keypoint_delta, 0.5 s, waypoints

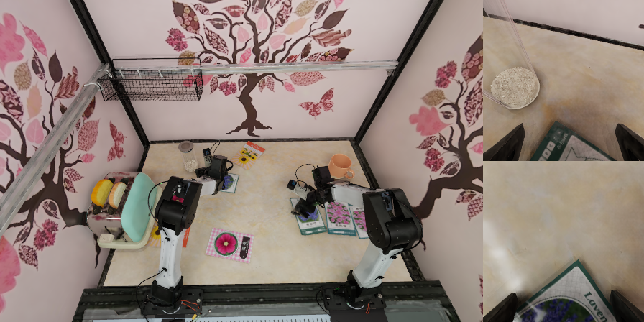R 238 874 478, -44 87 23, 48 0 88, 93. L -161 848 659, -31 54 78, 93 0 37, 93. Camera 888, -1 77 64, 100 1 0

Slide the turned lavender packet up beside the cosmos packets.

R508495490500501489500503500 L500500500505500502496500498
